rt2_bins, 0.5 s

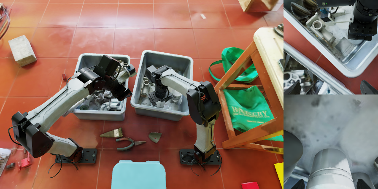R 281 -116 51, -12 -5 -99, 43 -90 0, 71. L 280 64 215, 31 -47 -83, -83 -56 0, 82. Camera -121 -12 903, 47 0 -88, 1 -100 1

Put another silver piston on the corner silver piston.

0 128 128 128 128 128 128 175 128 128 128 128 128 128 34
